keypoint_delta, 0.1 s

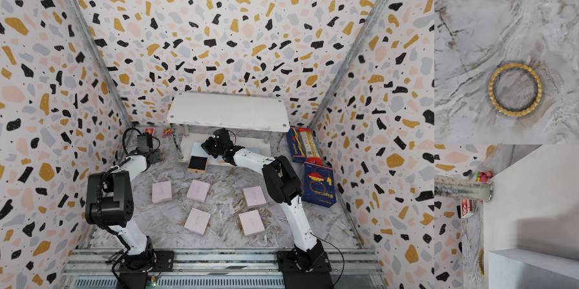R -59 759 627, -65 50 58, 55 83 -9, 1. L -311 770 561, -17 76 63, 96 -1 27, 39. Camera 870, 1 77 64, 100 -2 0

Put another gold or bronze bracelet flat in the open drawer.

R503521497504512495511518492 L492506510505502499496501496
